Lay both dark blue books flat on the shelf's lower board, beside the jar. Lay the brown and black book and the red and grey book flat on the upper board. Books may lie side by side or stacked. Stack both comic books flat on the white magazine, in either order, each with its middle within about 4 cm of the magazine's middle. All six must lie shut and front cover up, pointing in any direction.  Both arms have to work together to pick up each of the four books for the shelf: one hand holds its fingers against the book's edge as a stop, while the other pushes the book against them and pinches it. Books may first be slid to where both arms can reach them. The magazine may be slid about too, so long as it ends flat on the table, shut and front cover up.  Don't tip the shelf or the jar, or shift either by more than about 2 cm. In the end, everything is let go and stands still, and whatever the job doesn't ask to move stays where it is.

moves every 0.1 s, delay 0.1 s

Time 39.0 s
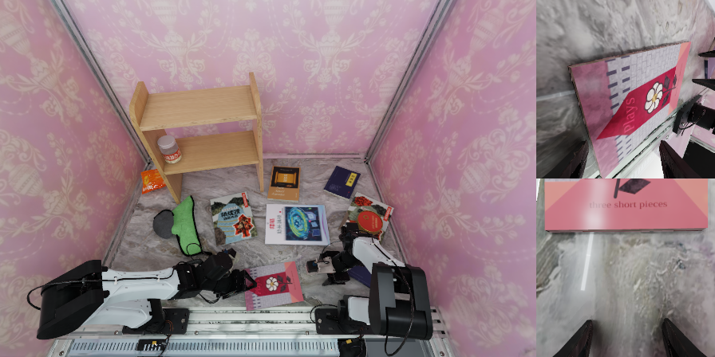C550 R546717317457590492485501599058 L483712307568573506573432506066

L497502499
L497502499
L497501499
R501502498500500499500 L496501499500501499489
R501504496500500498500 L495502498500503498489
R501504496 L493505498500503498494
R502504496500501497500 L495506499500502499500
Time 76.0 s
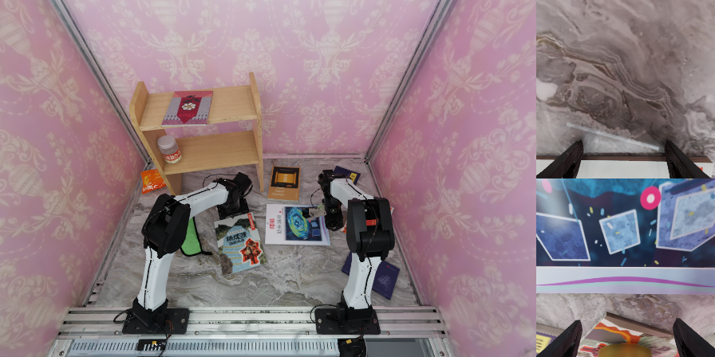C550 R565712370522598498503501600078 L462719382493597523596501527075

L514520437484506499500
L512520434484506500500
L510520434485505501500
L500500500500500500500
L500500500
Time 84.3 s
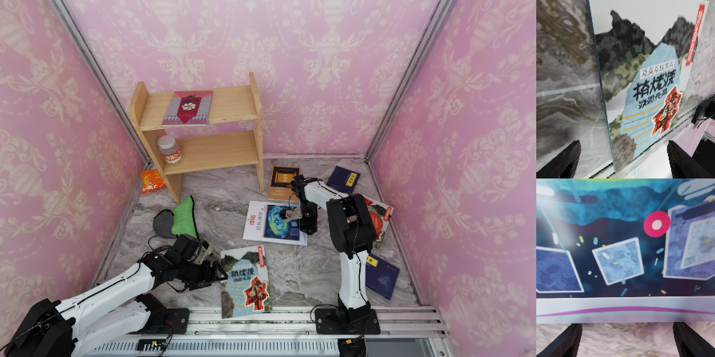C550 R539718369518598498514500599078 L456710312560580501580440507079

R455512495497506504500 L506494502501502495500
R454513497496506504500 L506494502501501495500
R455513497497506504500 L506493502501501495500
R456513498497506504500 L506494501501501495500
R457513497497505503500 L505494501500501495500
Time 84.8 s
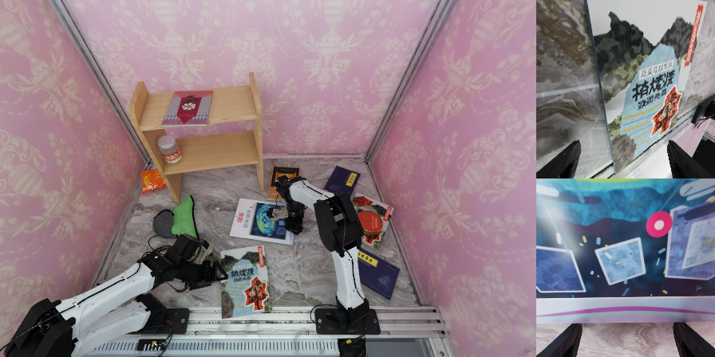C550 R526718369517598497519500598078 L456710312560580501580440507079

R456513498497504503500 L505494501500501495500
R456514498497503503500 L506493501500501495500
R457514498496503503500 L506493501500501495500
R458514499496502503500 L505493501501501495500
R458515499496501502500 L505493501501501495500
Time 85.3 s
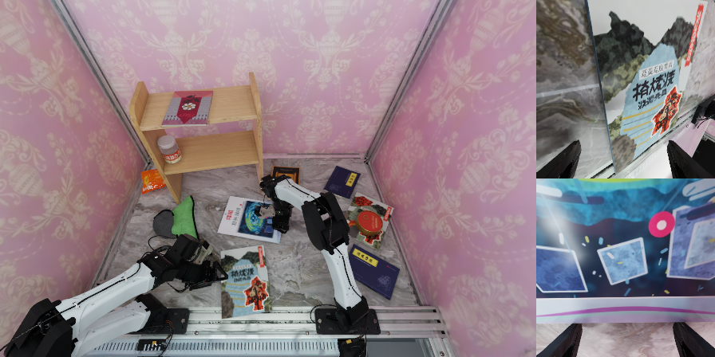C550 R514718371517598496521500598078 L456710312560580501580440507079

R459515498496500502500 L506493502500501495500
R459515497496499502500 L506494501500501495500
R460516497496499502500 L505494501500501495500
R461516497496499502500 L505494501500501495500
R463517498496498501500 L505494501500501495500
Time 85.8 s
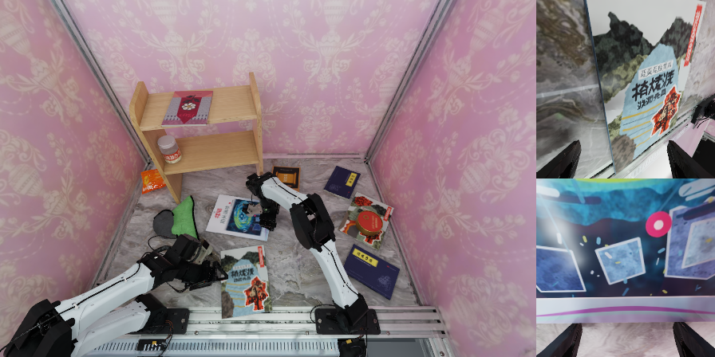C550 R501718374517599497520500598078 L456710312560580502579440507079

R467518498496498502500 L505494501500501496500
R470518498497498502500 L505494501500501496500
R475518497497499502500 L505495501500501496500
R478519497498499502500 L505495502500501496500
R486515496 L505495502501501496500
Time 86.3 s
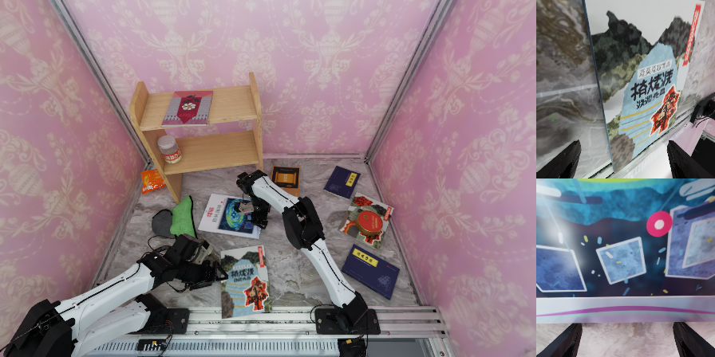C550 R494718376517599497518500598078 L457710312561579501579439507080

R493512495498499501500 L504495502501501497500
R504508496498499498500 L504496501500501497500
R515504496497499495500 L504496501500501497500
R519499494497499494500 L504496501500501497500
R521495491496498494500 L504496501500501497500
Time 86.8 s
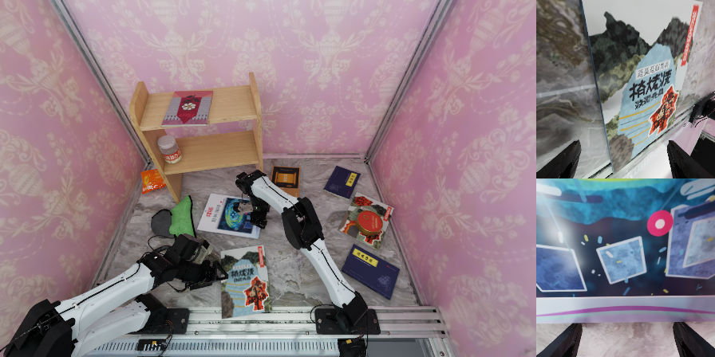C550 R495718376517598497518500598078 L457709312562579501579438507080

R518495492496499495500 L504496501500501497500
R514496494497499496500 L504496501500501497500
R506497498499500497500 L504494502501501498500
R500498500501499498500 L503492504502500498500
R499498500 L503492504
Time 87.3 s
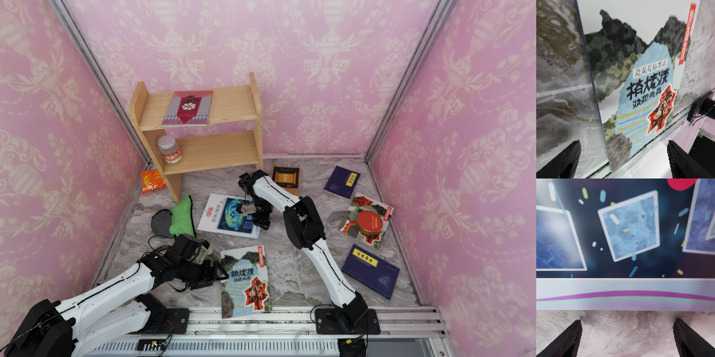C550 R498718374520598494518502598078 L457709312563578501578437507080

R499498501 L503492504
R500498501 L503492504
R500498501 L503492504
R500498501 L503492504
R500498501 L502493503
R500498501 L501496502
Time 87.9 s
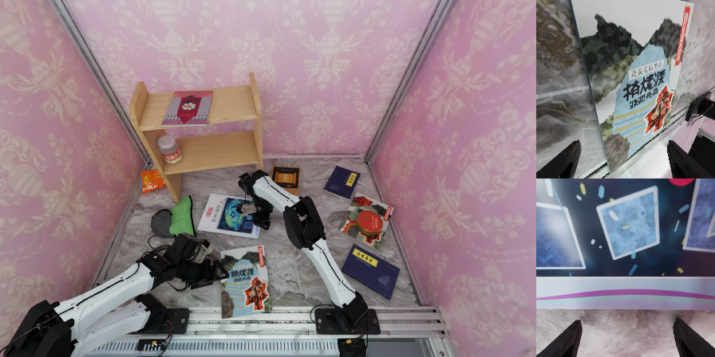C550 R498718375520598495518502598078 L458707313564577502577436506080

R500498501
hold
hold
hold
R499501498
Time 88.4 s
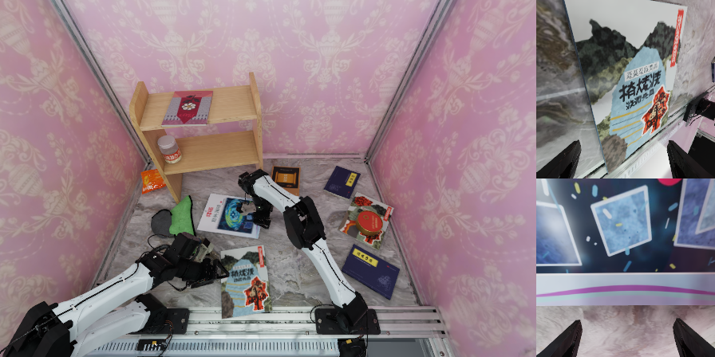C550 R499717375521598496518501598078 L458707313564577503577436505080

R499501499
R499501499
R501488497498500500500
R503476495497499501500
R506471493496498502500
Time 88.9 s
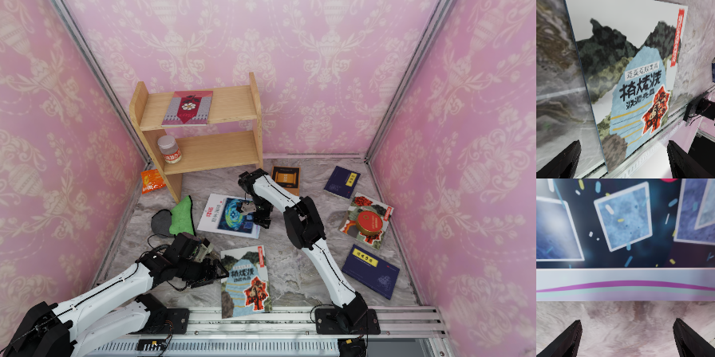C550 R498714375521598496518500598078 L458707313564577502577436506080

R510473489495498503500
R510479491496497506500
R507481496499496510500
R511485495499495513500
R512490494499493516500
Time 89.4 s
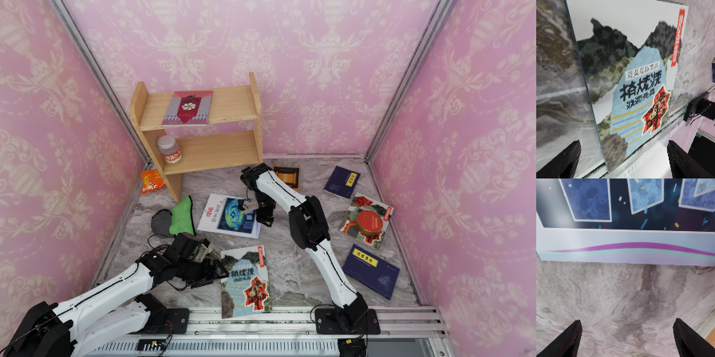C550 R502707372518598493514505599078 L458707313564577502577436506080

R522491486497490520500
R529489481497488523500
R537488472498487526500
R539487467501486529500
R539492458504484530495
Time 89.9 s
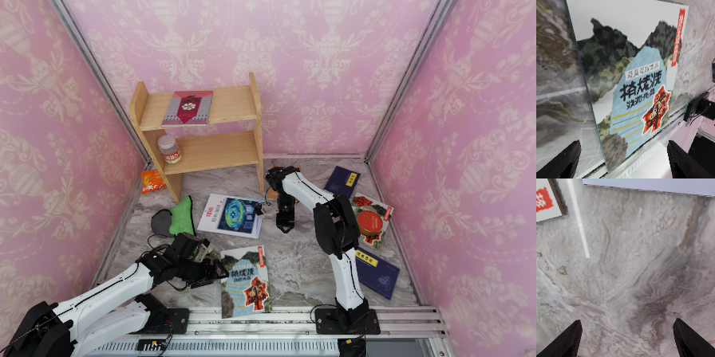C550 R520704360498599485504515599078 L458707313564577502577436506080

R537495454506483531495
R534501448509483531500
R532505444512484530500
R526508447513487526500
R521509454513490523500
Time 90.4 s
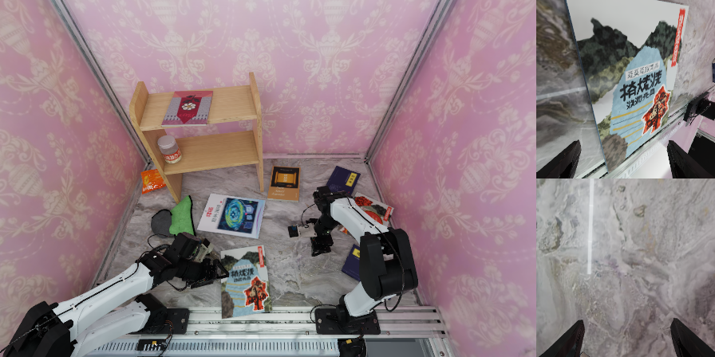C550 R541704334470595489489508599073 L458707313564577502577436506080

R511514472510493517500
R506521483506496512500
R499523492503498508500
R496522495501499506500
R495515497499500505500
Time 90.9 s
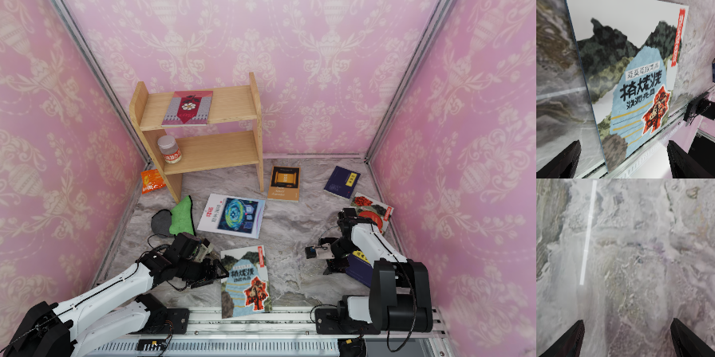C550 R546710325461592493486501599073 L458707313564577502577436506080

R495509497499500505500
R495502499500501504500
R496499499500501503500
R496499499500501503500
R496499499500501503500
R496499499500501503500
R496499499500501503500
R496499499
R496499499500501503500
R496499499500501503500
R497500499
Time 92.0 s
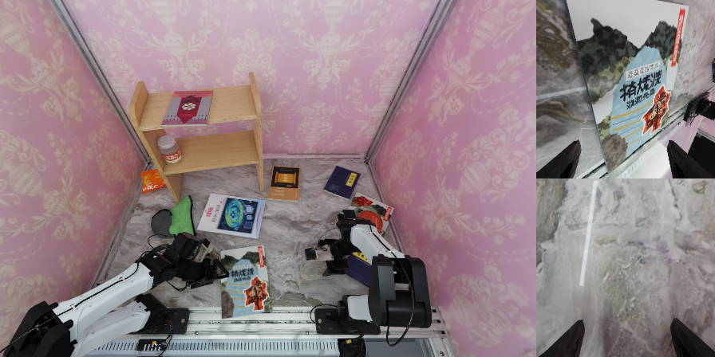C550 R545711326460591493486502599073 L458707313564577502577436506080

R497500499
R498501498
R499501498
hold
R500502498
R500502498
R500502498
R500502498
R500502498
R500507498 L502504501
R500511499500502500500 L503508501500499501500
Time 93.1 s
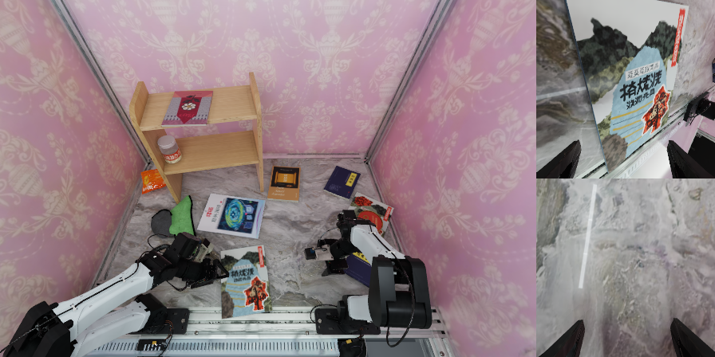C550 R545711325459591493486501599073 L458707313564577502577436506080

R500514500 L504511501
R501516502500503500500 L504514501502500501500
R501515502 L499520497501500503500
R501515501 L495525494499500504500
R500512500500502501500 L492524492498500505500
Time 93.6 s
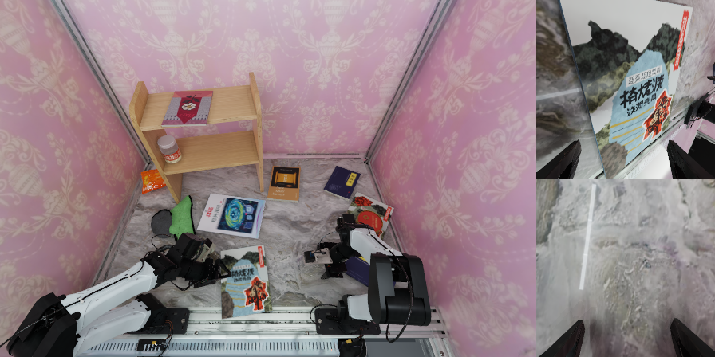C550 R545716324459591493488502599073 L459711314563577502577437507080

R500510500 L491521492497500506500
R500508500499501501500 L493514495499499505500
R500508499 L493512496499499505500
R500506498 L500508500500499503500
R501504498 L506503504502499501500
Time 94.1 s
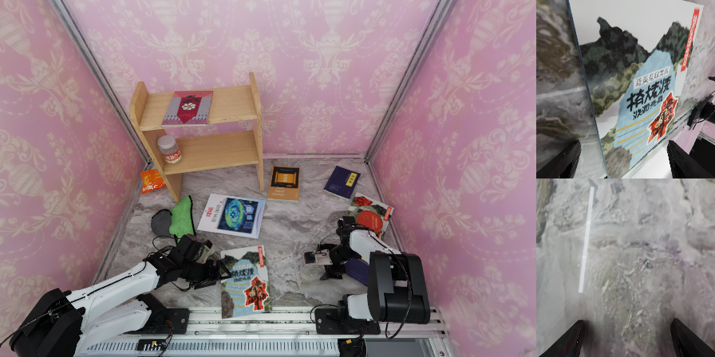C550 R545717324457590494490501599073 L459712314564577502577436508080

R501504498 L513502506503499501500
R501504498 L516501506503499500500
R501504498 L520501506503499500500
R501504498 L521500507503498499500
R501504499 L523499507503498499500
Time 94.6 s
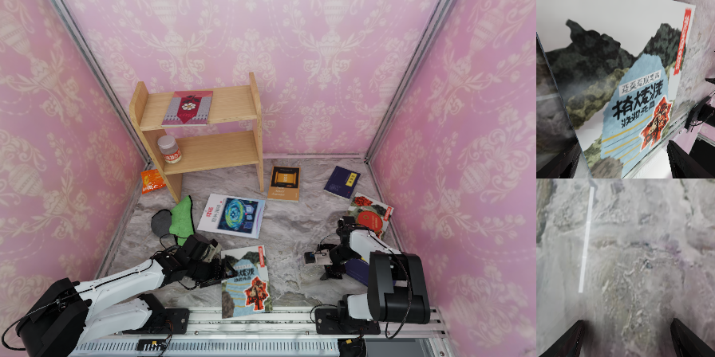C550 R545717324457590494490501599073 L466712315564577502576436506080

R501504498 L523500507503498498500
R501504498 L524500507503498498495
R501504499 L524500507503498497495
R501504499 L525501507503499497492
R502504499 L526501508503499496495
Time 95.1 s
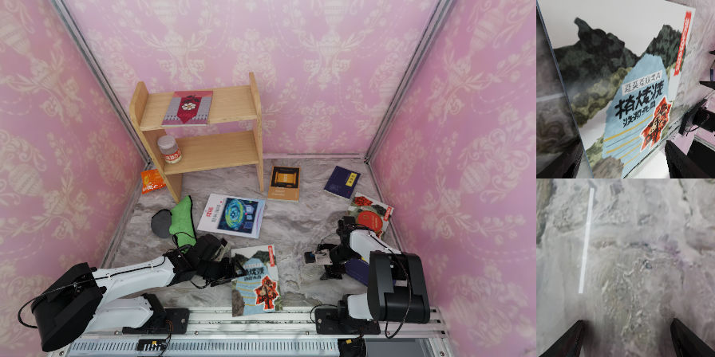C550 R545717324456590495490501599073 L474712316566575502575434506073

R502504499 L526502507503499496492
R502504499 L526502506503498496494
R502504498 L525503505502498497491
R502504499 L525503505502498497494
R502504499 L525504504501498498493
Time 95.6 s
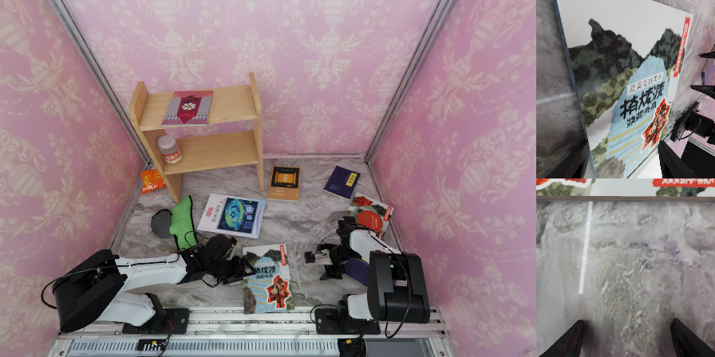C550 R544717324456590495490501599073 L484713318569573503572431506060

R502504498 L524505503
R502504498 L524506503
R502504499 L523507503
R502504499 L522508502501499502500
R502504499 L520508501
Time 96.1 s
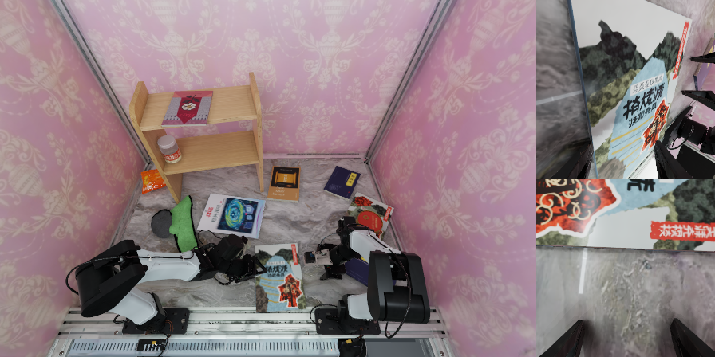C550 R544717324456590495490501599073 L494713319571571503570429506057

R502504498 L519509500
R502504499 L517509500
R502504499 L515510500500499503500
R502504498 L513510499500499503500
R502504499 L510511498500499504500
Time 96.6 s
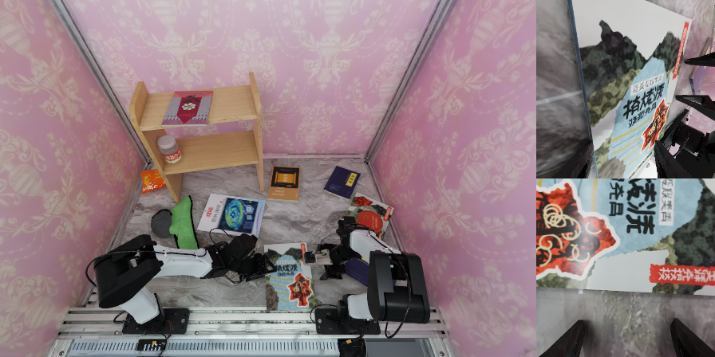C550 R544717324456590495490501599073 L502713320571570502570429506056

R502504498 L508513497500499505500
R502504498 L506514497500499505500
R502504498 L505514496499500506500
R502505498 L503514496499500506500
R501507497 L503514496500500505500
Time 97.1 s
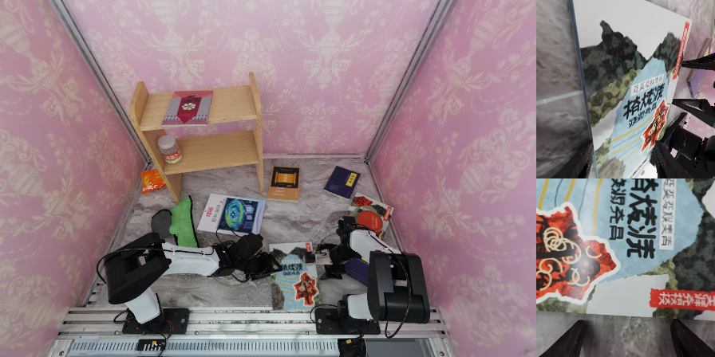C550 R544717324456590495490501600073 L506713320570571502571430507056

R501507498 L504513496501500503500
R501508498 L506511496
R501509498 L508509497502500501500
R500510497498499499500 L509508497
R500511496 L511506498503501499500
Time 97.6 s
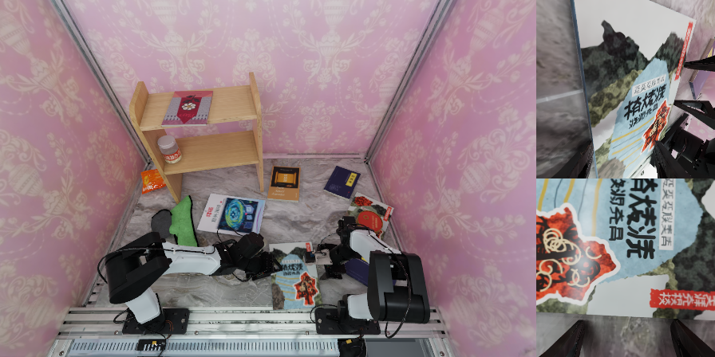C550 R544717324456590495491501600073 L506713321569572502572431508056

R500511496 L512505498503501498500
R500510496 L512505498503501498500
R500510496 L512505498503501498500
R500511496 L512505498503501498500
R500511496 L512505498503501498500
R500511496 L512505498503501498500
R500510496 L512505498503501498500
R500510495 L512505498503501498500
R500510495 L512505498503501498500
R500511496 L512505498503501498500
R500511496 L512505498503501498500
R500511496 L512505498503501498500
R500510496 L512505498503501498500
R500510496 L511505499503501498500
R500510496 L517488503506502493500
R500510496 L523471508508503487500
R500510496 L531465509510503484500
R500510496 L539459510512504481500
R500511496 L544452510513504478500
R500511496 L550445511514505476500
R500511496 L552436513516505474500
R500510495 L553426515519505471500
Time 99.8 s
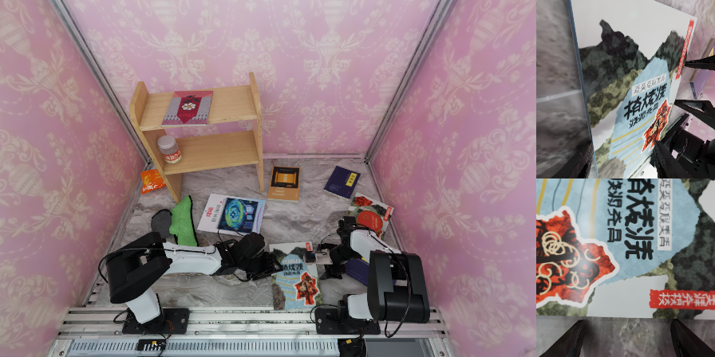C550 R545717325455589495492501600073 L507713320568573501573432508056

R500510495498498499500 L554420517523504471500
R499510495498498499500 L556414518526503471500
R499511495498497499500 L557410518531502471500
R499510495498497498500 L556406519535501471500
R499510495498497498500 L555405518540501471500
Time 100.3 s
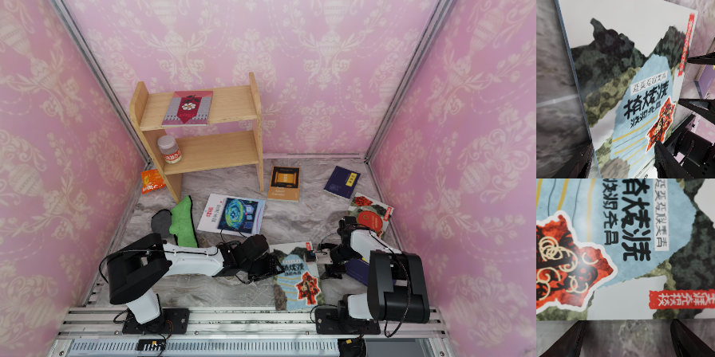C550 R545717325455589496493501600073 L508713319565576506576435501057

R499510495499497499500 L553405516543501470500
R499510495499497499500 L553406513547501470500
R499510495498497499500 L553407509548502469500
R498510494498496499500 L552417503546505470500
R499510494498496499500 L551427498541507472500
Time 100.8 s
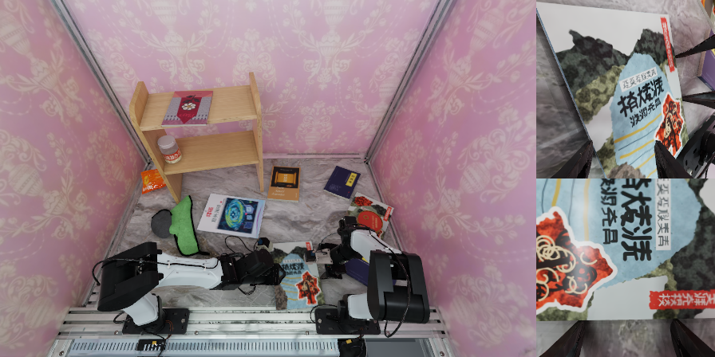C550 R545717325455589496493501600073 L508711318560575529580446474057

R499510494498496499500 L552427497532507471500
R498510494499496499500 L554428496524506471500
R498510494499497499500 L552432498514500471500
R498510494498497499500 L550436500508493470500
R498511494498497499500 L549440502505485470500
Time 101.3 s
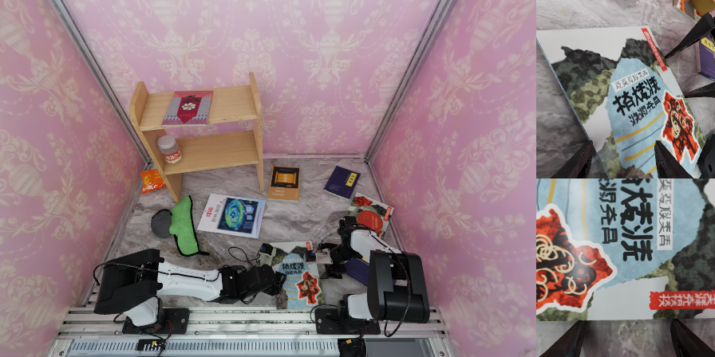C550 R545717325455589496493501600073 L508709317557569544582456462057

R498511494498497499500 L548445503504477471500
R498510494498497499500 L548449503504473472500
R498510494498497499500 L548453501504471471500
R498510494498497499500 L551453499504474469500
R498510494499497499500 L554453497504477467500
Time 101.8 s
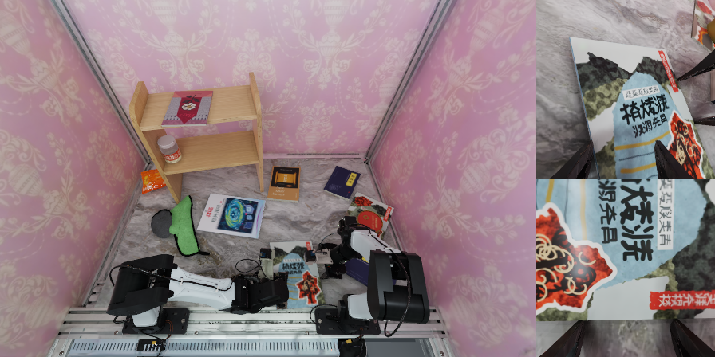C550 R545717325455589496493501600073 L509710319538566565591461485057

R498510494498497499500 L557448493503487463500
R498510494498497499500 L560444490503496460500
R498511494498497499500 L563439489501505455500
R498510494498497499500 L565435489499512451500
R498510494498497499500 L560432488498515446500
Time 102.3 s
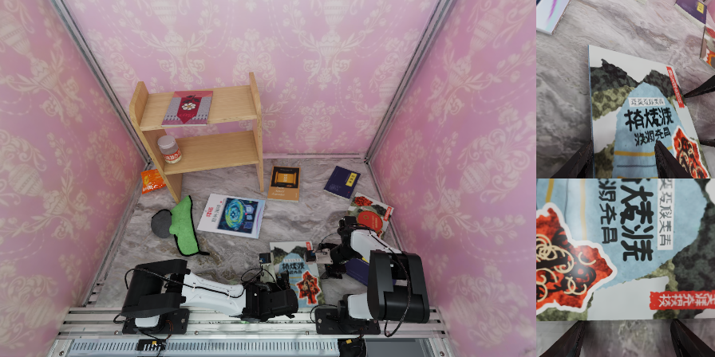C550 R545717325455589496493501600073 L509710319533561572591460492057

R498510494498497499500 L555424488497518441500
R498510494498497499500 L548421489495517437500
R498510494498497499500 L540420491493516434500
R498510494498497499500 L536426492491514435500
R498510494498497499500 L531431493489512437500
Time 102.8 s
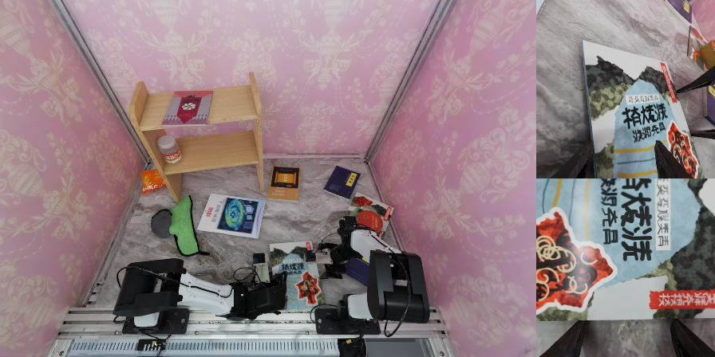C550 R545717325455589496493501600073 L508712319549557566582443488057

R498510494498497499500 L531437493484513439500
R498510494498497499500 L531442492480514443500
R498510494499497499500 L531446493477516449500
R498510494498497499500 L531447494476518454500
R498510494498497499500 L529450496480519461500
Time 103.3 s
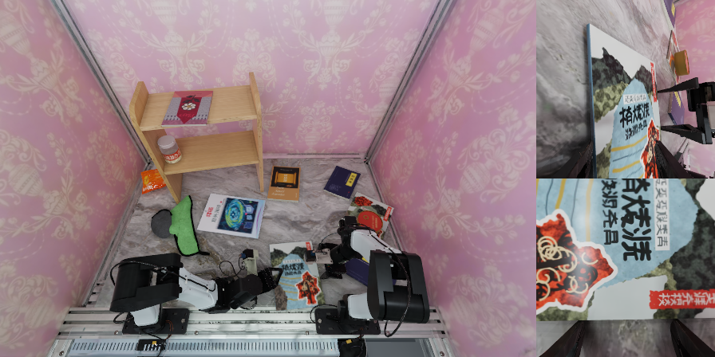C550 R545717325455589496493501600073 L508710321573547549553415503057

R498511493498496499500 L519460497486517470500
R499510494498496498500 L506478494493516484491
R499510494498496498500 L498491494499513494491
R499510494498496498500 L499494496501511498477
R499510493498496498500 L501494497502510500481
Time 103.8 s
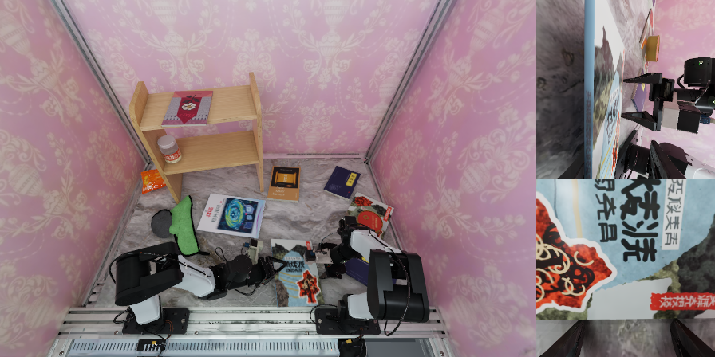C550 R544717325454589496493501600073 L512703322588537530536407509041

R500511493498497497500 L499496499501508502460
R500511492498497497500 L498497500501506504469
R501511492498496497500 L500490502502503500488
R500511492498496497500 L500491503500500499494
R500511492498496497500 L500493502500499498494
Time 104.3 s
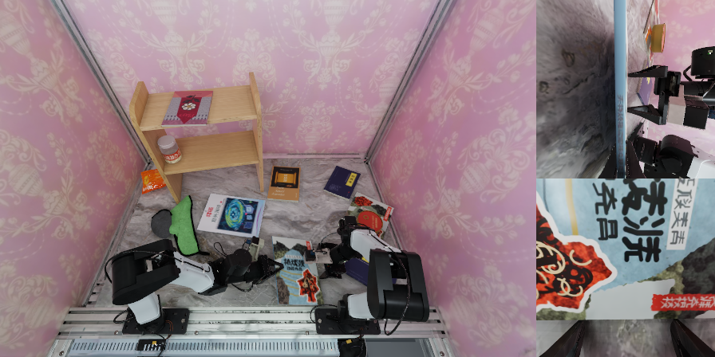C550 R544717325454589496493501600073 L512704322588540524540409506006

R500511492498496497500 L501493502500499498494
R501511492498496497500 L501493501
R501511492498496497500 L501493501
R500511492498496497500 L501493502
R500511492498496497500 L500493501
R500511492498496497500 L501493501
R500511492498496497500 L501493501
R500511492498496497500 L501493502
R500511492498496497500 L501493501
R501511492498496497500 L500493501
R501511492498496497500 L501493501
R500511492498496497500 L501493501
R508500490497493495500 L499484506500496498494
R515489487497490494500 L496474511499492498494
R526475488494495493500 L489458515500489496494
R534461492493503493500 L484444519502486493494
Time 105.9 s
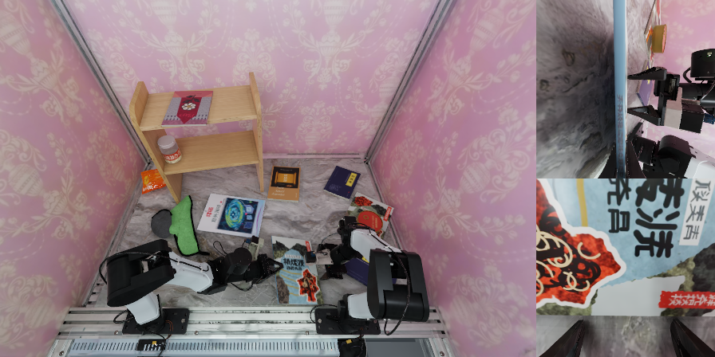C550 R547716323456590491489504599073 L510701322587543525542410510006

R537460501492519491500 L479429531507480484494
R536467500489531489500 L474423541511474477494
R534478495484543487500 L459446552511466477494
R534485494482552486500 L444470558509459479494
R535488494483556485500 L426491566506452483494
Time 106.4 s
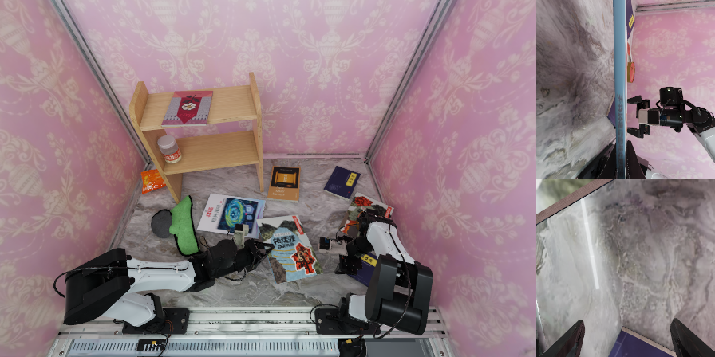C550 R560706325465593497529514595073 L499685336580528553525404513006

R536489495484559485500 L416497571506447485494
R539490499487560485500 L415499578503445491494
R541491502490561485500 L418501580500446496494
R540493500491561485500 L428495575499451497494
R540494498492562485500 L438492570499456498494
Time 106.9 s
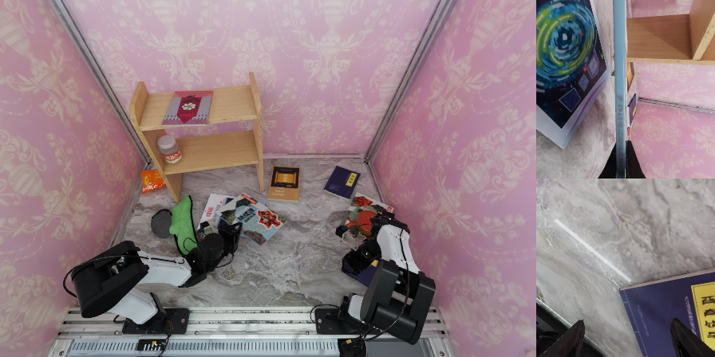C550 R573705323478597500586520547073 L468693366532530590512405528006

R539497496492562485500 L457494551502468497494
R538499493492562485500 L470498536504478496494
R537501491493562485500 L481513515503487498494
R537502489493562485500 L486519503502492499494
R539499491495563485500 L490514500504495499494
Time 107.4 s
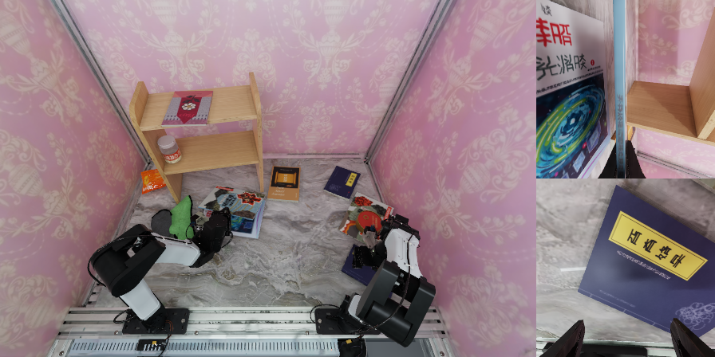C550 R584707320491600499596508473073 L457700379508536593506407535006

R543494495497563484500 L491511499505496498494
R544492495499563483500 L497509501504498498494
R545490496500562482500 L503508503502500499494
R545489495502562480500 L502504502499501502523
R546488494503563479500 L501501501496503505523
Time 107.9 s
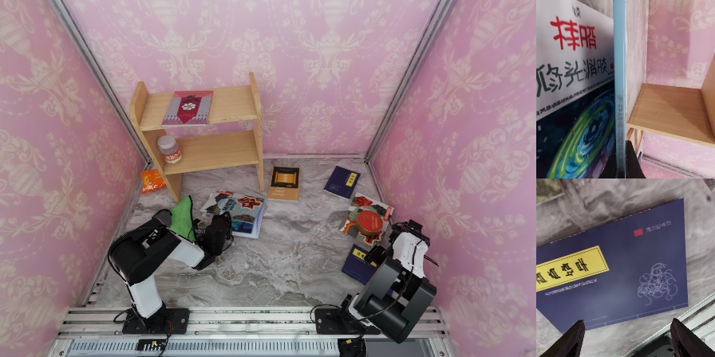C550 R596707316503600495551494414073 L457705379508536593506407535010

R545489492503563479500 L500502498494505510530
R546490491504563478500 L500501497494506515513
R545490490504561478505 L503502494494509519510
R544490489505559478505 L506506492494511522500
R537495487503550480500 L499511486493509522500
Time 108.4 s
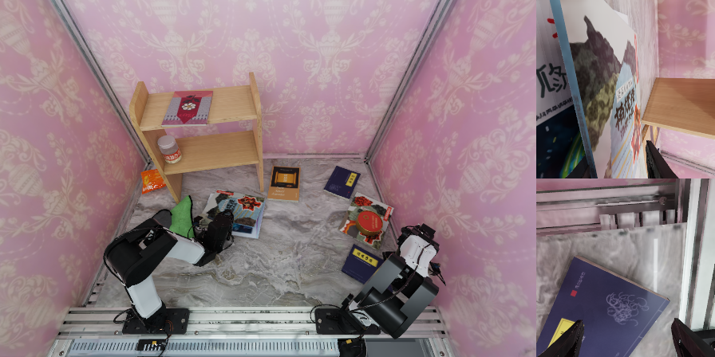C550 R607707311514598489477493403077 L458709378510546588524413543043

R530499486501543483500 L490514483494505521500
R525503489500530486500 L487508477497501512500
R521507492500521488500 L485503472499497506500
R515509494498511491500 L480507460498497505500
R512510495498505493500 L477511452497497506500
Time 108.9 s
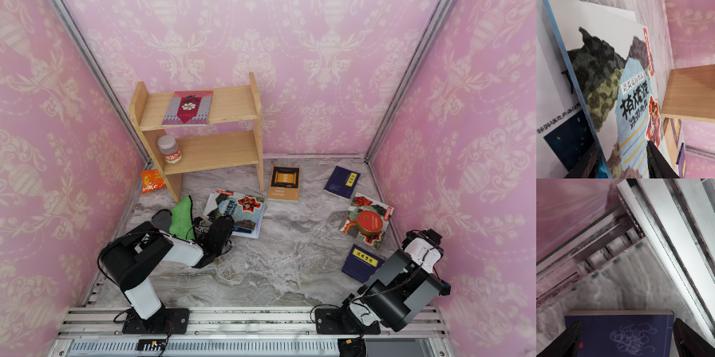C550 R612711307518597485444498417077 L457711371508551585535418546043

R510505495497502494500 L479504459497498506500
R509500495497502494500 L483498468497498507500
R511496496497502494500 L487496482498498505500
R511495496497501494500 L491496490501498503500
R510492499498500494500 L492501496501498503500
